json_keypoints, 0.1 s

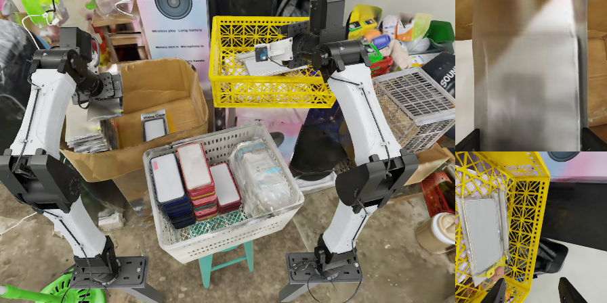R 486 -186 1100, 85 31 -42, 39 14 91, 50. L 433 325 966, 52 9 -85, 19 -98 2, 88. Camera -170 -26 1528, 57 -1 -82, -2 -100 0
{"right": {"points": [383.6, -223.6, 1150.1, 472.4, -191.3, 1068.3, 499.8, -181.5, 1131.6]}, "left": {"points": [370.5, 314.9, 1067.6, 443.2, 272.4, 966.6, 422.9, 378.1, 964.9]}}

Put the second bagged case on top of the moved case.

{"right": {"points": [383.8, -223.6, 1150.3, 472.2, -191.1, 1068.0, 500.0, -181.3, 1132.0]}, "left": {"points": [393.2, 260.3, 1038.7, 462.1, 226.8, 934.1, 438.0, 321.8, 933.8]}}
